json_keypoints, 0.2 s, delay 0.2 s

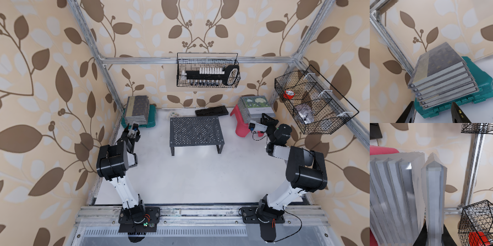R 481 -389 214, 100 7 1, -1 0 100, 12. L 459 404 153, 100 8 2, 8 -86 -50, 44. Camera -120 71 887, 63 1 -77, 0 -100 -1
{"right": {"points": [361.2, -397.3, 213.1, 481.1, -389.3, 198.2, 480.8, -389.2, 230.1]}, "left": {"points": [339.0, 394.7, 150.4, 461.2, 376.8, 136.6, 456.1, 432.0, 168.6]}}

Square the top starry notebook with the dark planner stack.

{"right": {"points": [360.2, -396.9, 195.3, 479.9, -389.0, 180.0, 480.0, -388.9, 210.2]}, "left": {"points": [339.0, 394.8, 150.3, 461.2, 376.7, 136.3, 456.0, 432.5, 168.7]}}
